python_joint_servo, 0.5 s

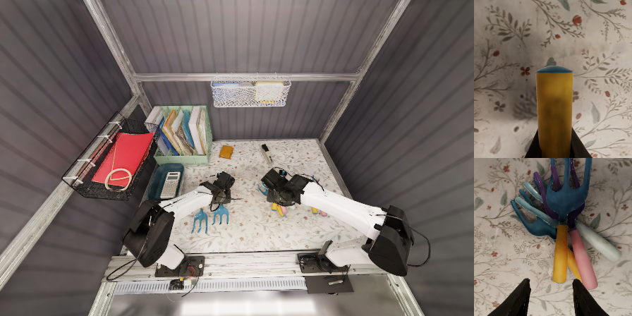R joints 43 86 65 -56 16 56, 253 -129 117, 35 -4 -94, -24 -97 -5, 43. L joints -34 92 53 -32 -11 -32, 292 135 43, 35 -4 -93, 1 -100 5, 21. Camera -50 59 796, 63 -1 -78, -2 -100 -1
right.servo_j([0.744, 1.496, 1.132, -0.971, 0.283, 0.983])
right.gripper.move(0.043)
left.servo_j([-0.601, 1.600, 0.927, -0.555, -0.184, -0.567])
left.gripper.move(0.021)

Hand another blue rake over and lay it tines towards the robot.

right.servo_j([0.747, 1.502, 1.116, -0.997, 0.302, 0.982])
right.gripper.move(0.042)
left.servo_j([-0.596, 1.621, 0.904, -0.558, -0.218, -0.564])
left.gripper.move(0.005)
